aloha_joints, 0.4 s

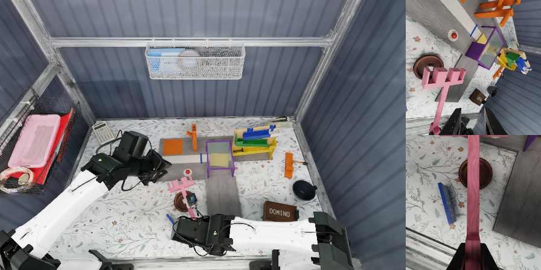R joints 79 81 59 -48 26 54, 126 -20 142, 48 22 -85, 36 -93 -4, 14. L joints -32 79 76 -49 13 -77, 285 81 258, 40 -52 -75, 51 -55 66, 25. Camera -113 -45 925, 63 0 -78, -2 -100 -1
[-0.566, 1.374, 1.330, -0.860, 0.220, -1.347, 0.28, 1.376, 1.421, 1.026, -0.835, 0.446, 0.934, 0.16]

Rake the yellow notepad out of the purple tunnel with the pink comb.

[-0.566, 1.374, 1.330, -0.860, 0.220, -1.347, 0.29, 1.348, 1.156, 0.749, -0.813, 0.584, 1.140, 0.00]
